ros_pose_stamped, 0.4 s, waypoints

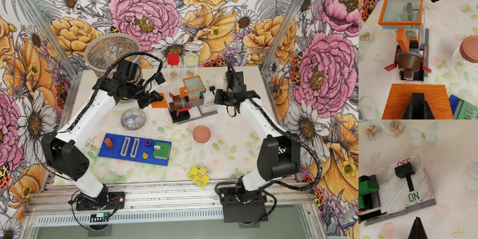R 408 -237 174, 62 14 -77, -4 -98 -21, 0. L 354 48 259, 28 -66 -70, -95 -31 -9, 14. Camera -155 -19 937, 51 -2 -86, -4 -100 0
right_pose: {position: {x: 0.4081, y: -0.2368, z: 0.1736}, orientation: {x: -0.940, y: 0.052, z: -0.322, w: 0.095}}
right_gripper: {position: 0.0000}
left_pose: {position: {x: 0.3544, y: 0.0478, z: 0.2587}, orientation: {x: 0.736, y: -0.554, z: 0.339, w: 0.193}}
left_gripper: {position: 0.0139}

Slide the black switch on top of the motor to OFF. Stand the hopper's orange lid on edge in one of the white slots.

right_pose: {position: {x: 0.3576, y: -0.2363, z: 0.1655}, orientation: {x: -0.949, y: 0.215, z: -0.200, w: 0.111}}
right_gripper: {position: 0.0400}
left_pose: {position: {x: 0.2912, y: 0.1444, z: 0.1944}, orientation: {x: 0.727, y: -0.672, z: 0.144, w: -0.006}}
left_gripper: {position: 0.0000}
